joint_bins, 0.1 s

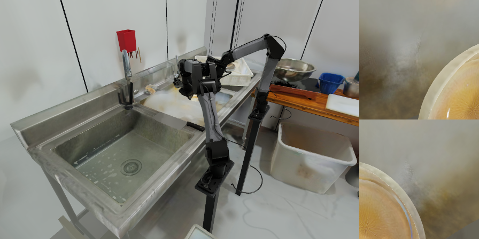R joints 25 86 61 -43 4 74, 311 -173 174, 36 11 -93, -70 -62 -34, 61. L joints -41 132 121 -61 14 -35, 372 -61 168, 8 -37 -93, -16 -92 35, 6. Camera -193 848 707, 48 -68 -55, -82 -58 0

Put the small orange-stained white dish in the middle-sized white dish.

128 128 128 127 128 128 151 128 128 128 128 128 128 0
